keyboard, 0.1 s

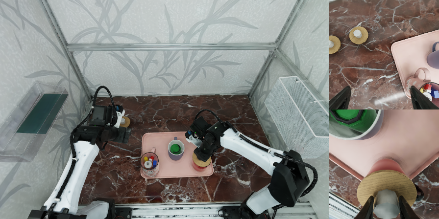R 181 773 353, -4 100 8, 72 -2 69, 34. L -203 658 414, 14 82 56, 97 0 -24, 88. Camera 889, 0 77 64, 100 0 0

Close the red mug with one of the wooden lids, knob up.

R> f1 w1 x34
